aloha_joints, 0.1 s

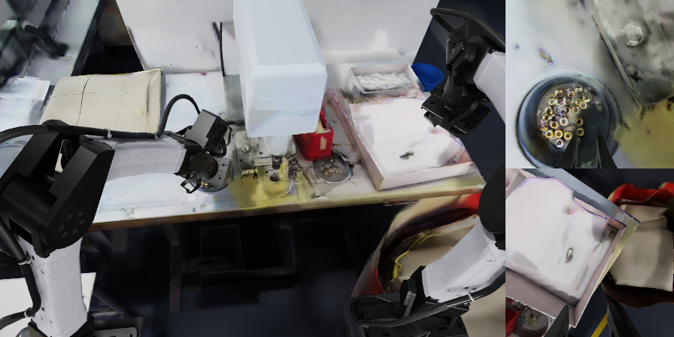R joints -16 94 84 -62 17 37, 339 -452 189, 22 -35 -91, -82 -57 2, 34. L joints -37 115 69 -18 -5 -12, 377 53 25, 43 -20 -88, -39 -92 2, 17. Camera -112 12 716, 58 -6 -81, -9 -100 1
[-0.637, 2.000, 1.212, -0.311, -0.082, -0.218, 0.18, -0.276, 1.634, 1.471, -1.084, 0.289, 0.647, 0.37]

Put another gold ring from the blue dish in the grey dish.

[-0.618, 2.102, 1.291, -0.356, -0.100, -0.246, 0.19, -0.276, 1.634, 1.471, -1.084, 0.289, 0.647, 0.37]
